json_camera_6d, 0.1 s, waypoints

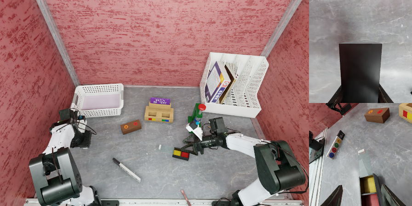R 149 209 866, -90 25 37, 28 -34 90, 64. L -352 201 875, -3 44 90, 100 -5 6, 44. Camera 884, 2 -64 -77
{"right": {"position": [0.149, 0.209, 0.866], "rotation": [-0.348, -0.907, -0.237, 0.277, -0.341, 0.899], "gripper": 0.064}, "left": {"position": [-0.352, 0.201, 0.875], "rotation": [-0.066, -0.896, 0.439, 0.997, -0.046, 0.058], "gripper": 0.044}}

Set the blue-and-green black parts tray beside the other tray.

{"right": {"position": [0.129, 0.191, 0.863], "rotation": [-0.161, -0.974, 0.158, 0.398, 0.082, 0.914], "gripper": 0.065}, "left": {"position": [-0.291, 0.169, 0.879], "rotation": [0.273, -0.955, 0.113, 0.954, 0.254, -0.158], "gripper": 0.000}}
